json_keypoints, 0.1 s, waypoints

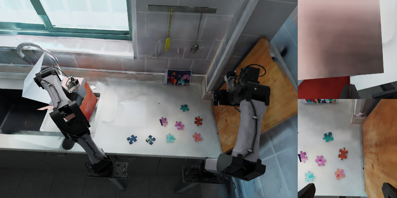R 275 -293 304, 46 1 -89, 0 -100 -2, 92. L 283 446 172, 8 -15 -98, -16 -98 14, 3. Camera -171 42 967, 54 1 -84, 5 -100 2
{"right": {"points": [220.6, -294.7, 410.4, 275.2, -236.9, 304.5, 275.4, -348.9, 302.8]}, "left": {"points": [273.3, 464.6, 290.3, 280.7, 434.5, 173.8, 284.5, 457.5, 170.5]}}

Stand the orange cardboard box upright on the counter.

{"right": {"points": [220.5, -294.6, 410.5, 275.1, -236.8, 304.6, 275.3, -348.8, 302.8]}, "left": {"points": [266.0, 458.0, 309.7, 279.4, 433.2, 192.5, 283.0, 453.9, 190.5]}}
